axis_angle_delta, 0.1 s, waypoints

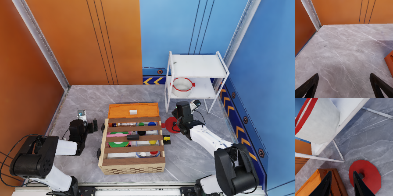R 399 -239 154, 83 -8 -56, -45 -68 -57, 40. L 383 320 82, 90 16 -41, 13 -99 -9, 97. Camera -140 -52 891, 65 0 -76, -1 -100 -1

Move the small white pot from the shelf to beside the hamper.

right position: -0.4 -0.9 1.2; rotation: 0.64 0.52 -0.57 13.2; gripper: 4.0
left position: 0.0 0.0 0.0
